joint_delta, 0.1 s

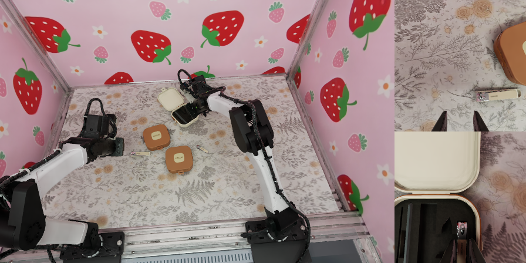R joints 23 139 108 -25 -7 -11, 538 -52 28, 47 33 -82, 59 -81 0, 17. L joints -12 82 46 -23 -3 -4, 331 244 90, 51 -6 -86, -11 -99 0, 28. Camera -136 -45 849, 56 -2 -83, -7 -100 -2

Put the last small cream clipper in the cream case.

R500491495502497501509 L500500500500500500501
